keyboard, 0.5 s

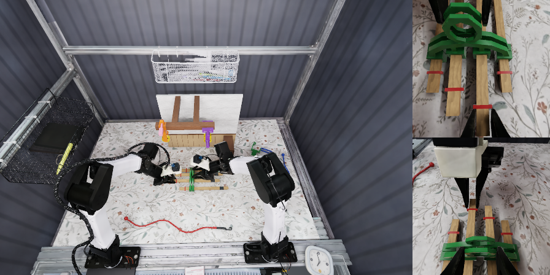R -58 820 461, -88 47 -1, -2 -1 100, 34. L -161 855 441, 64 77 0, 1 -1 -100, 14. Camera 891, 0 77 64, 100 0 0

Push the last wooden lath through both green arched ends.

R> x34 L> d11 x2
